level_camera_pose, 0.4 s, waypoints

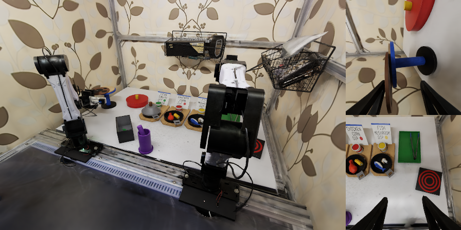R 217 332 602, 20 83 53, 94 0 -35, 68. L -482 431 926, 28 23 93, -5 97 -23, 71. Camera 533, 0 52 85, 100 0 0
R554583401520583553594500465068 L379608482528523593495597477071

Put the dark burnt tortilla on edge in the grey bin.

L378603481537511592496599490044
